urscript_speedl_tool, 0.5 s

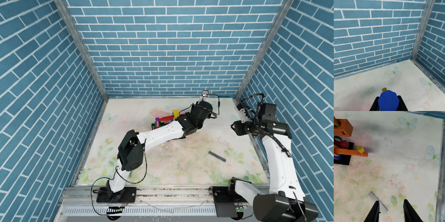R 356 602 399, -14 79 60, 97 0 23, 30. L 202 546 516, 39 21 90, 92 -7 -38, 22. Camera 861, 0 77 64, 100 1 0

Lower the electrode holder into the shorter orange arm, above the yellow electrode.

speedl(in_tool([0.000, 0.000, 0.000, 0.00, 0.00, 0.00]), a=5) # right
rq_move(173) # right
speedl(in_tool([-0.015, 0.001, 0.004, 0.00, 0.00, 0.00]), a=5) # left
rq_move(255) # left
